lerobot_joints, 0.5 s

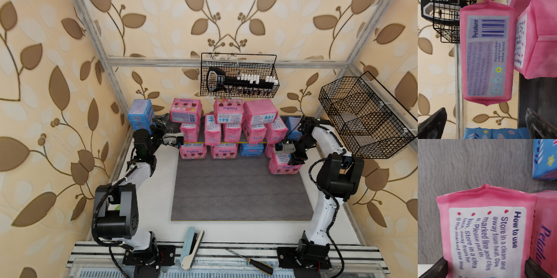R joints -8 121 108 -79 -16 -99, 403 -316 105, 0 28 -96, 100 1 0, 66. L joints 3 89 51 38 24 89, 476 258 279, 93 -37 0, 0 0 -100, 92. Camera -123 69 882, 64 1 -77, 1 -100 0
{"right_j1.pos": -8.1, "right_j2.pos": 121.0, "right_j3.pos": 108.0, "right_j4.pos": -79.0, "right_j5.pos": -15.9, "right_j6.pos": -98.7, "right_grip.pos": 72, "left_j1.pos": 3.3, "left_j2.pos": 88.7, "left_j3.pos": 51.2, "left_j4.pos": 37.8, "left_j5.pos": 24.5, "left_j6.pos": 89.2, "left_grip.pos": 99}

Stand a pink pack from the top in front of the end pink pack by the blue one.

{"right_j1.pos": -8.1, "right_j2.pos": 121.0, "right_j3.pos": 108.1, "right_j4.pos": -79.0, "right_j5.pos": -15.9, "right_j6.pos": -98.7, "right_grip.pos": 28, "left_j1.pos": 2.6, "left_j2.pos": 92.4, "left_j3.pos": 55.0, "left_j4.pos": 37.6, "left_j5.pos": 23.3, "left_j6.pos": 89.8, "left_grip.pos": 100}
